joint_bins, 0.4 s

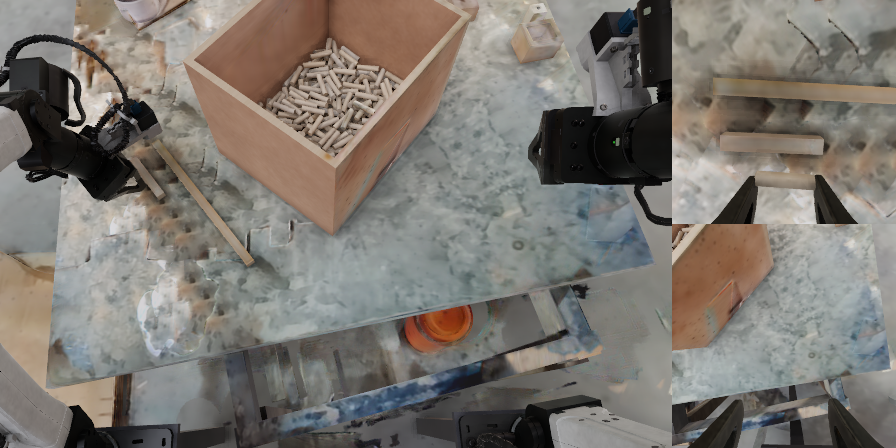R joints 7 80 100 -83 3 7, 292 -271 314, 46 1 -89, 0 -100 -2, 60. L joints 5 116 82 -47 17 54, 414 292 50, 19 -28 -94, -76 -65 4, 40. Camera 45 -10 741, 37 -4 -93, -4 -100 2

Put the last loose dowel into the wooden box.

128 128 128 128 128 128 163 113 102 166 111 141 84 78
